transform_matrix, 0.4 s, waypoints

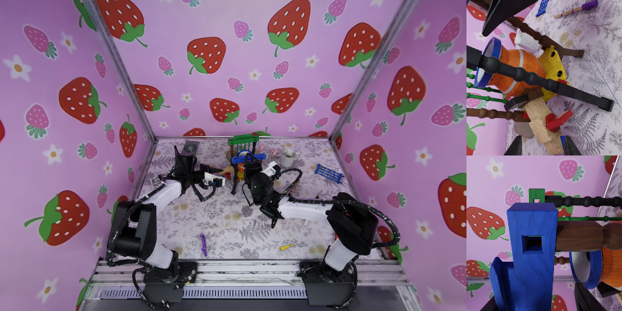R 380 -8 249, 99 16 -3, -3 -2 -100, 55. L 360 120 164, 40 -80 -45, -66 9 -75, 36. Camera -124 55 882, 64 0 -77, 0 -100 -1
right matrix: 0.165 -0.026 0.986 0.380 -0.986 -0.025 0.165 -0.008 0.020 -0.999 -0.029 0.249; gripper: 0.055
left matrix: -0.636 -0.659 0.401 0.360 -0.599 0.094 -0.796 0.120 0.487 -0.746 -0.454 0.164; gripper: 0.036

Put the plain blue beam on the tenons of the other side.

right matrix: 0.166 -0.009 0.986 0.379 -0.986 -0.002 0.166 -0.008 0.000 -1.000 -0.010 0.257; gripper: 0.056
left matrix: -0.637 -0.658 0.403 0.361 -0.599 0.093 -0.795 0.120 0.485 -0.747 -0.454 0.164
